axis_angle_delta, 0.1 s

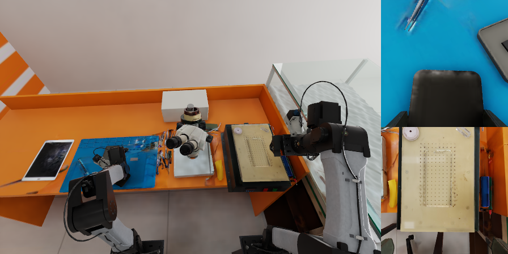R 267 -307 307, 47 0 -88, -2 -100 -1, 92. L 336 436 30, 30 62 -72, 90 -45 -1, 71. Camera -53 30 841, 63 -1 -78, -4 -100 -2

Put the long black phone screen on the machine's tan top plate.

right position: 0.0 0.0 0.0
left position: 0.2 0.1 0.2; rotation: 0.30 -0.95 -0.09 0.5; gripper: 6.5
